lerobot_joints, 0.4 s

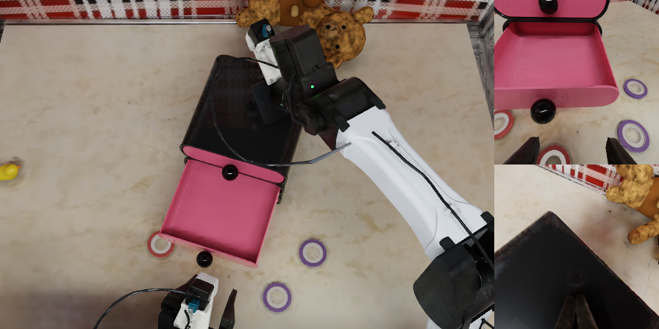R joints 30 114 105 -37 0 0, 475 -33 197, 59 33 -74, 49 -87 0, 0. L joints -90 66 25 -11 -55 -47, 141 60 108, 82 -35 -46, -38 -92 2, 60. Camera 52 12 885, 37 -2 -93, -2 -100 1
{"right_j1.pos": 30.3, "right_j2.pos": 114.0, "right_j3.pos": 104.7, "right_j4.pos": -37.2, "right_j5.pos": -0.1, "right_j6.pos": 0.2, "right_grip.pos": 0, "left_j1.pos": -89.6, "left_j2.pos": 66.5, "left_j3.pos": 25.5, "left_j4.pos": -10.6, "left_j5.pos": -55.3, "left_j6.pos": -47.1, "left_grip.pos": 69}

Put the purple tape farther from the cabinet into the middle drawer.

{"right_j1.pos": 30.2, "right_j2.pos": 115.2, "right_j3.pos": 104.7, "right_j4.pos": -38.7, "right_j5.pos": -0.3, "right_j6.pos": 0.4, "right_grip.pos": 0, "left_j1.pos": -82.6, "left_j2.pos": 102.3, "left_j3.pos": 61.3, "left_j4.pos": -34.6, "left_j5.pos": -24.8, "left_j6.pos": -59.2, "left_grip.pos": 93}
